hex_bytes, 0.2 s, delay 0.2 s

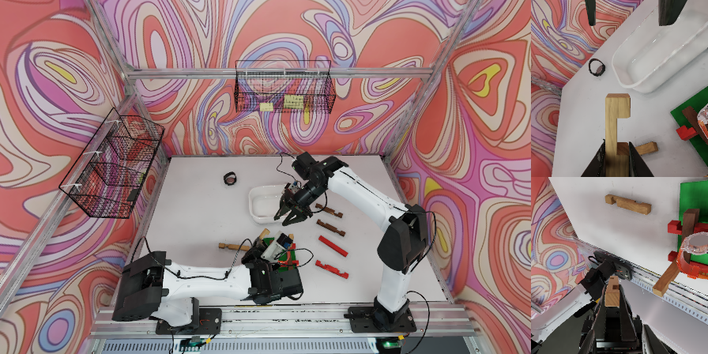R 49 664 371, -67 66 -34, 74 65 -19, 34. L -21 710 314, -9 39 92, 72 66 -21, 16. Camera 885, 0 77 64, 100 0 0

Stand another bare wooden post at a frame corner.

8018068077F28007F29C57FE804803800800800FFF
